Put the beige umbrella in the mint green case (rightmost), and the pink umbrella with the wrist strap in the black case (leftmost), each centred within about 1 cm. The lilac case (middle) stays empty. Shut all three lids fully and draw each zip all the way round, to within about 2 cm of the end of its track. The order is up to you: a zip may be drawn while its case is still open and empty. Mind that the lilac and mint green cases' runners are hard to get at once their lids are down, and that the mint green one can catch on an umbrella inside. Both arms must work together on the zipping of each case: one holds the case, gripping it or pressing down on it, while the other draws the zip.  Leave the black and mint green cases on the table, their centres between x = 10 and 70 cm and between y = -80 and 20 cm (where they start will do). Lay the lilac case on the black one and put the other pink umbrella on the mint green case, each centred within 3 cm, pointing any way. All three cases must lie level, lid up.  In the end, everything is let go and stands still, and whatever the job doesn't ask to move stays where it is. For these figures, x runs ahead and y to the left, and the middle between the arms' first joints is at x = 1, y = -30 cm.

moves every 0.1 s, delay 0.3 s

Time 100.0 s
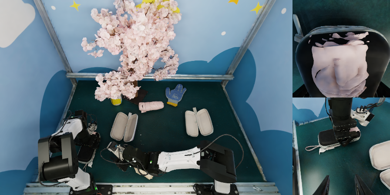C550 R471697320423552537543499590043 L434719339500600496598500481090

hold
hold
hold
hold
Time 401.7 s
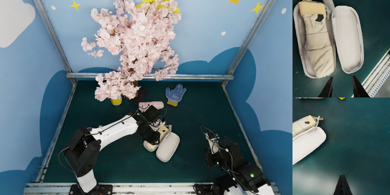C550 R585690325482575564596500527000 L528699337542591496569466436031

L526511501511493510500
L523513503513492512500
L521514505514491513500
L521514504515491514500
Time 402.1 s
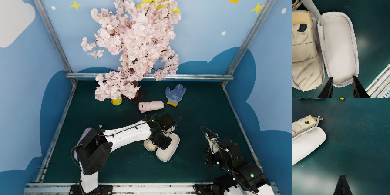C550 R585690325482575564596500527000 L539702334533594505572478434031

L514520501511493511500
L503522503507493509500
L497522507504493506500
L496516510504493504500
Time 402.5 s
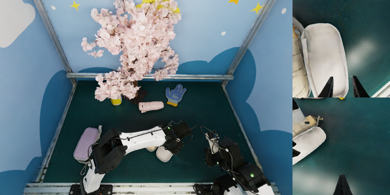C550 R585690325482575564596500527000 L551706332525595516574492433031

L497513509504495502500
L498511508504495501500
L497513508504496501500
L494517506503496502500
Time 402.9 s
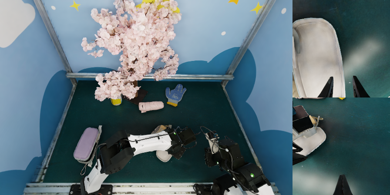C550 R585690325482575564596500527000 L552712331519596519576498435031

L492520505502496503500
L492520505502496504500
L493519505502497504500
L492515505502497503500
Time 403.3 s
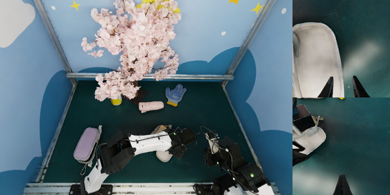C550 R585690324482575564596500527000 L553713332521596520577497436031

L491512505502497503500
L491510504502497503500
L492509504502497503500
L492508504502497503500
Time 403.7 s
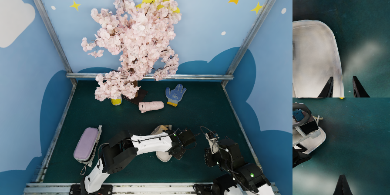C550 R585690324483575564596500527000 L553716332521596520577497436031

L491509504502497503500
L492508503502497503500
L494505503502498502500
L498502503
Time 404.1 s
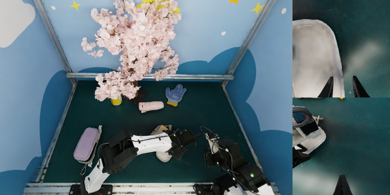C550 R585690324483575564596500527000 L553716332520596521577498436031

L499501502
hold
hold
hold
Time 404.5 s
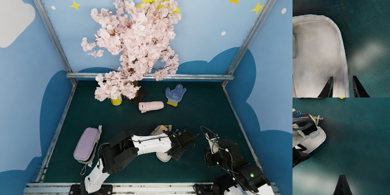C550 R585690324483575564596500527000 L551718333518596523578500437031

hold
L500500500499500500495
L500500500500500500495
L500500500500500500494
L500500500500500500494
L500500500500500500494
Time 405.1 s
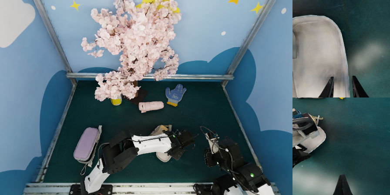C550 R585690324483575564596500527000 L551718333518596523578500438026

L500500500500500500494
L500500500500500500494
L500500500500500501494
L499500500499500501494
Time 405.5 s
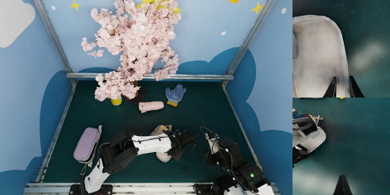C550 R585690324483575564596500527000 L551718333518596523578500438019

L499500500499500501495
L499500500500500501495
L499500500500500501495
L499500500500500501495
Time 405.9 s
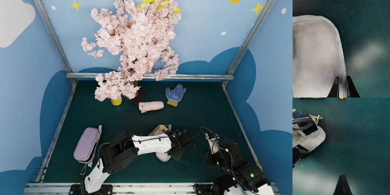C550 R585690324483575564596500527000 L551718333518596523578500438011

L500500499499500500495
L500501499499501500495
L501501499499501500495
L501501499499501500507
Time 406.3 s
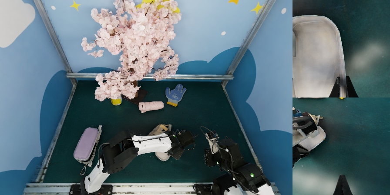C550 R585690324483575564596500527000 L551718333517596523579501438008

hold
L501502499
L500502499
hold
L500496500495500494500
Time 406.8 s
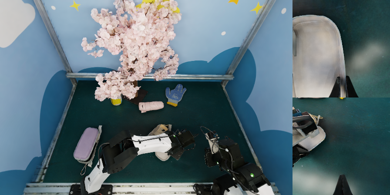C550 R585690324483575564596500527000 L551718333517596523579501438008

L501491500491500489500
L500487500487500483500
L500483500485500480500
L499481500484499479500
L498480501484499479500
L498481501484499479500
L497481502484499479500
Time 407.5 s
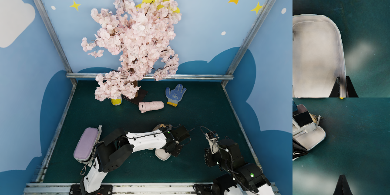C550 R585690324483575564596500527000 L551715333530595512578483439008

L495481502485499480500
L494481502485498480500
L493481503485498480500
L493482504485498480500
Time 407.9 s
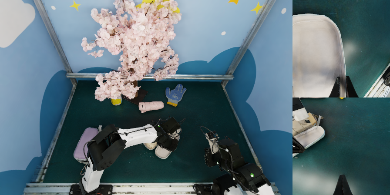C550 R585690324483575564596500527000 L551710334549587496572457445008

R486505499501494500500 L493484503486498483500
R472511498502489501500 L493486503488498485500
R461515498504486502500 L493487503489498486500
R462514504506489503500 L493488503490498487500
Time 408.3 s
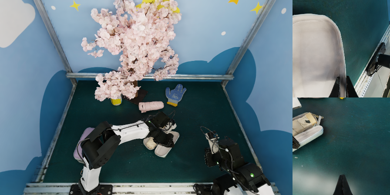C550 R585690324482575563596500527000 L549706336565574484561436454008

R463512510508491504500 L493489504490497487500
R464509514509493505500 L493490504491497489500
R471502513509495506500 L495492502493498491500
R474498515509496507500 L497494501496498495500
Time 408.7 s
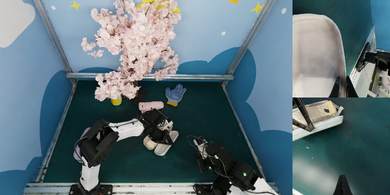C550 R573698321471577557588499547000 L547703337575561476551423463008

R476496516508497508500 L498496499498498498500
R477500515507496506500 L499497498
R479500513506495505500 L499497498
R480497511506494505500 L499497498
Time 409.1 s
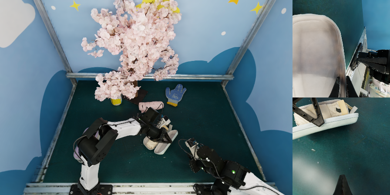C550 R566703323465574557585499553000 L546701339580553474545416469008

R482495509506494506500 L499497498
R484495508505495505500 L499497498
R485496507505495505500 L498498498
R486497507504496504500 L498498498
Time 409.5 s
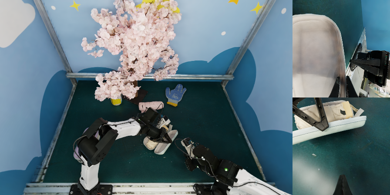C550 R561706325462573557583499556000 L546701339581553474545416470008

R486497506504496504500 L499498498
R489495506504497504500 L499498499
R491493505504498504500
R494492504504498503500
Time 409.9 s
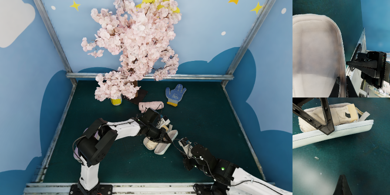C550 R559708326459572557581499559000 L546701339581552475545416470008

R495493503503499503500
R496494503503499502500
R496494503502499502500
R496495502502499502500
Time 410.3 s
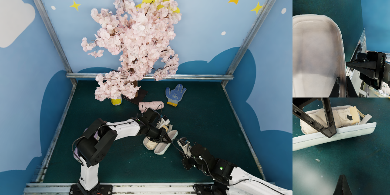C550 R557708327458570557580499560000 L545701339581553475546416471008

R497496502
R498497501
R499498501
hold
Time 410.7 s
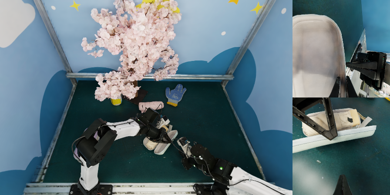C550 R557707327456569558579499561000 L545701339581553475546416471008

hold
hold
L501499500500501499523
L501499500500501499523
L502498501501501498514
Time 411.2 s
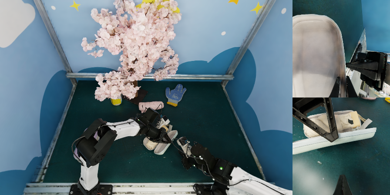C550 R556707328456568558579500561000 L545701339581553475546416471008

L504497503502501497500
L504496503503501497500
L504496503503501497500
L504496503503501497500
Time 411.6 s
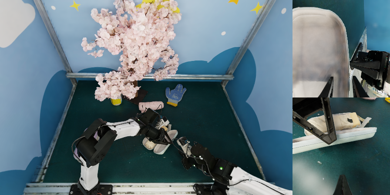C550 R556707327456568558579500561000 L545702338580554474548416472030

L503497503502500498500
L502498502
L502499502
hold
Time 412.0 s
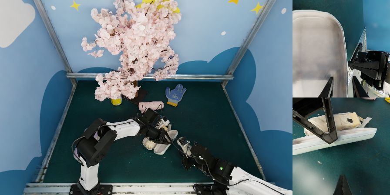C550 R556707327456568558579500561000 L545701338580553474546416471030

hold
hold
hold
hold
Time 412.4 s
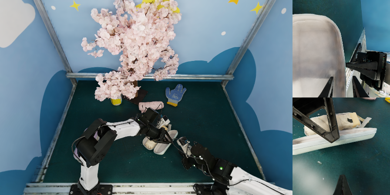C550 R556707327456568558579500561000 L546700339581553475545416470030

hold
hold
hold
hold
L499502500
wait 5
L490495503503494498500
L480489506506488495500
L468485507510485497500
L464476513515485497500
L462476515519490503500
L458485510520495509500
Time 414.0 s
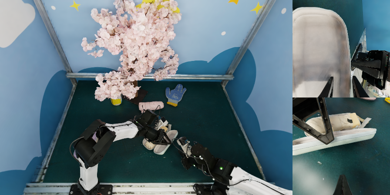C550 R556706328456568558579500561000 L540702337582553479547416473030

R492500506501500500500 L453496503519499516500
R483501512502500501500 L447505497517501520500
R474499518503500502500 L443510493516502523500
R470494523505500505500 L441511492516503524500
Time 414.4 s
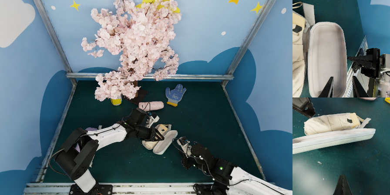C550 R556707328456568558579500561000 L532694341583555494550421464030

R466486526508501508500 L441511491516504524500
R466483527510501510500 L441511490516504524500
R466480526511501510500 L440511490516504525500
R468480525511501509500 L440510490516504525500
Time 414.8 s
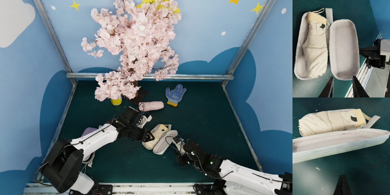C550 R551711331458572555579498562000 L518693341572569504562438452030

R469479524510501509500 L440509491516504525500
R469478525510501508500 L440509491516504525500
R469483525508501507500 L455509492511503519500
R469488523506500506500 L470509494506502513500
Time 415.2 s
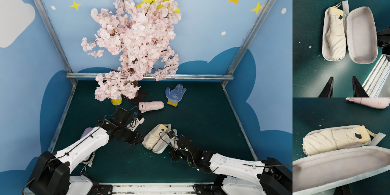C550 R542709338455567559579499562000 L504693339558580514570459442030

R477491516505500504500 L482509496502501509500
R481498512504500503500 L487509496501500506500
R484502510504500503500 L489507496501500505500
R485507509503500502500 L490507496500500504500
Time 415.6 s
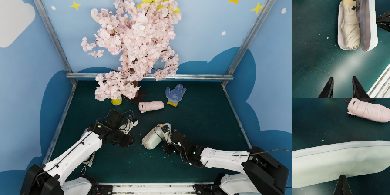C550 R534706346452562562579500561000 L494693338546586522573476436030

R488505507 L492504497
R492503504503500502500 L495501499
R494503501 L498499500
R496506500
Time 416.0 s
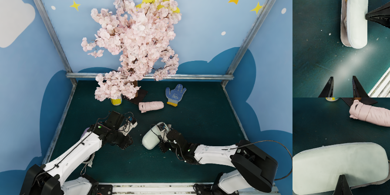C550 R529708349452561563579500561000 L491695337543588521574479436030

R498509499
R499512497
R501513496
R502512495
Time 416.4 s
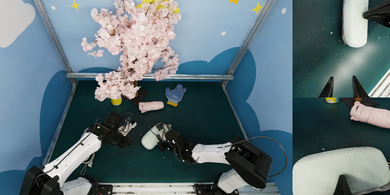C550 R528709351451559564579500561000 L491695337542588522574481436030

R503510494
R504509494
R504509493
R504509493
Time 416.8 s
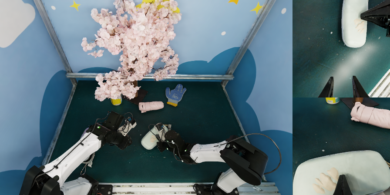C550 R527710352450557565579501561000 L490695337542588522574481436030

R504509493
R504509495
R504508496
R503507497498500497500
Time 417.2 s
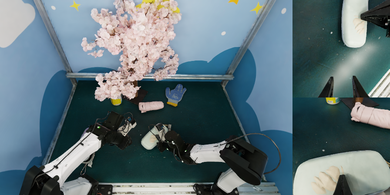C550 R527710351450557565579501561000 L490695337542588522574481436030

R503507497498500497500
R503507497498500497500
R503507497498500497500
R503507497497500497500
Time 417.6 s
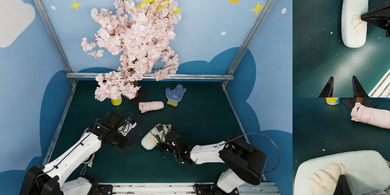C550 R527710351450556566580500561000 L490695337542588522574481436030

R503507497498500498500
R503506497498500498500
R503506497498500498500
R503506497498500498500
R503506497498499498500
R503506497498499498500
R503506497498499498500
R503505498
R502504498
R503485500
R503467502
R506460514497495497514
R504456530499490499514
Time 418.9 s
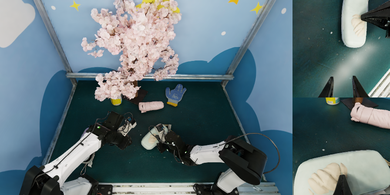C550 R527711351450556566580500560000 L490695337542588522574480436030

R499454538502490503509
R497457541504486504517
R494461542504482504516
R493462547504480504509
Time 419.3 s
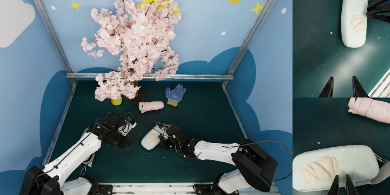C550 R533708353455568558578498563013 L491695337542588522574480436030

R496463552505480504517
R496463550505478504517
R495465546506478504509
R495466543506476503515
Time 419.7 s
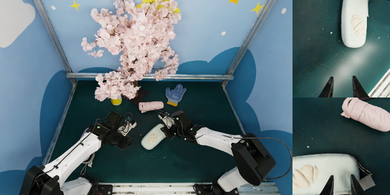C550 R537705364452574547571501571032 L491695337542588522574480436030

R494469540506474501515
R493472540510473500512
R493475540514473500500
R491480537517473500506
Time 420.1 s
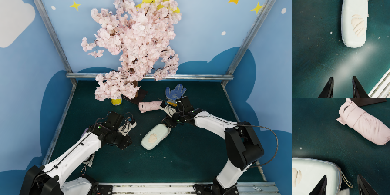C550 R540702376447578533558504582055 L491695337542588522574480436030

R490481540519473500500
R488481541520473500505
R487481540521474501500
R489480532518480502500
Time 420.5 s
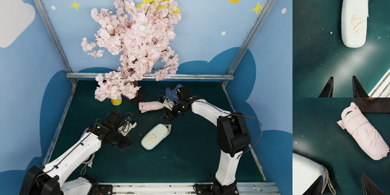C550 R540703385445580521537501593066 L491695337542588522574480436030

R490481528518482502500
R491480528517483503500
R490480531517484503500
R492479528515488504500
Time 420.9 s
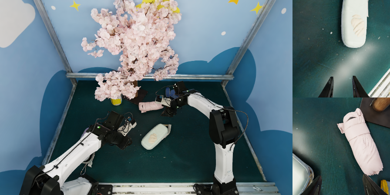C550 R538704391444581515515492599069 L491695337542588522574480436030

R493480525514490504508
R493480524514490505508
R492480528515490505500
R492481529515489505500
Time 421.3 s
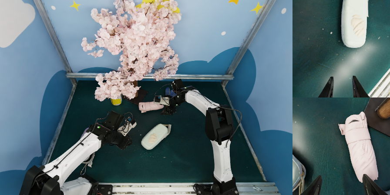C550 R536705394445583511500487599073 L491695337542588522574480436030

R493481528515490504500
R494480525513493505500
R495480522512495506500
R495479521511497506500
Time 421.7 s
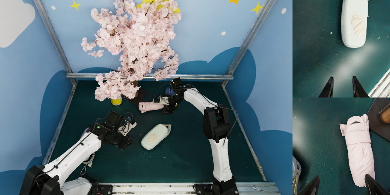C550 R536706397445583509491483598077 L491695337542588522574480436030

R495479522511498507500
R494478522511499507500
R494479523511500507500
R494481521510500506500
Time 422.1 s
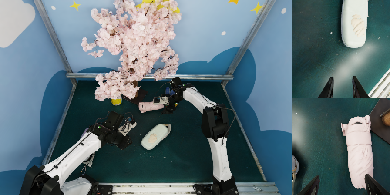C550 R536706397445583508486482597077 L491695337542588522574480436030

R495485517508500505500
R496491510506500503500
R498496505503500502500
hold
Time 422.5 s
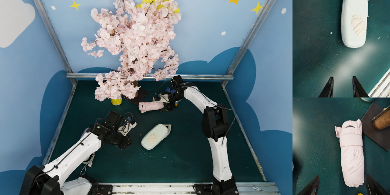C550 R535703401442581512487476596077 L491695337542588522574480436030

hold
R501502498
R501502498
R501502498
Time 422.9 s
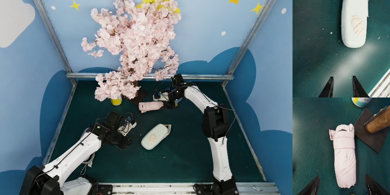C550 R534701403440578515487472595077 L491695337542588522574480436030

R501502498
R501501498
R501501498
hold
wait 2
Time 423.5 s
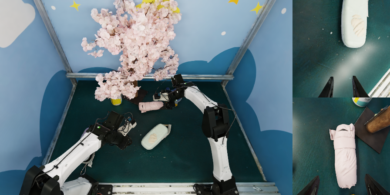C550 R534701403440578515487472595077 L491695337542588522574480436030

R500498500
R493510505
R485521510
R478529513
R477534515
R479525511
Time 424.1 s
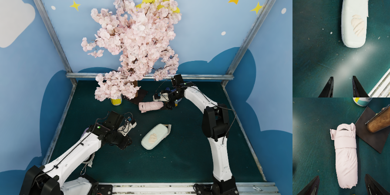C550 R534702403440578515487472595077 L491695337542588522574480436030

R480517510
R482511512503501499500
R483511513503501499500
R485512510
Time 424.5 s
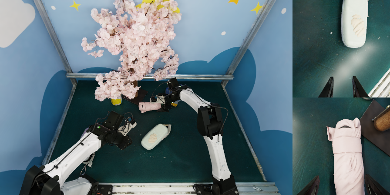C550 R529712405440579512487475596077 L491695337542588522574480436030

R487514506
R488512505
R488511507
R487510507
